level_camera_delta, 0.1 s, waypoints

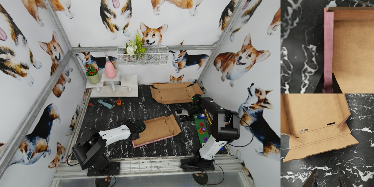R 323 819 436, -50 86 -3, -4 1 100, 33. L -66 868 315, -6 97 24, 96 -1 27, 8. Camera 895, 0 76 65, 100 0 0

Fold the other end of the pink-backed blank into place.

R502533499500501500500 L496505494497500502492
